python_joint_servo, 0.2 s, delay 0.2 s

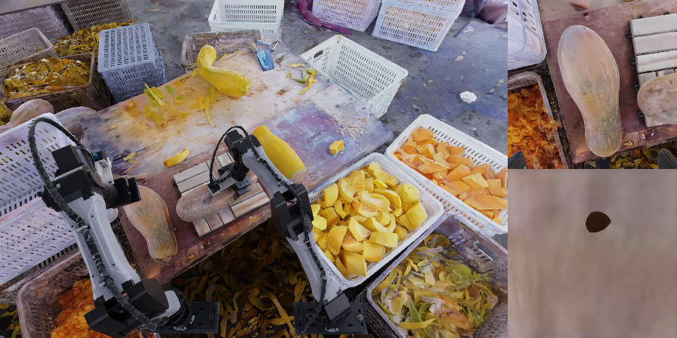R joints 30 145 139 -78 -24 -99, 404 97 85, -12 40 -91, 77 62 16, 81. L joints 33 81 98 -82 5 11, 257 367 294, 40 15 -91, 35 -94 0, 93. Camera -80 -22 927, 56 3 -83, 1 -100 -3
right.servo_j([0.531, 2.529, 2.424, -1.361, -0.419, -1.724])
right.gripper.move(0.081)
left.servo_j([0.568, 1.410, 1.704, -1.435, 0.095, 0.198])
left.gripper.move(0.093)

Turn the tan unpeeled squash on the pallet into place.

right.servo_j([0.529, 2.538, 2.345, -1.316, -0.461, -1.742])
right.gripper.move(0.055)
